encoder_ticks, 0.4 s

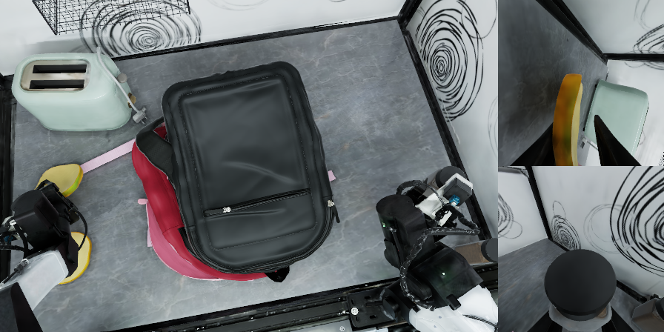R joints 20 35 26 -40 60 45, 200 -389 188, 61 -71 -36, -76 -65 -1, 46. L joints 12 95 29 31 -8 -95, 381 419 61, 77 32 -56, 51 21 83, 40. Camera 76 8 894, 32 -6 -95, -18 -98 0
2270,2442,2342,1598,2732,2558,46,2190,3129,2383,2397,1951,970,40

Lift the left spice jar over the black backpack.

2241,2354,2352,1787,2333,2167,33,2177,3091,2316,2411,1946,965,68
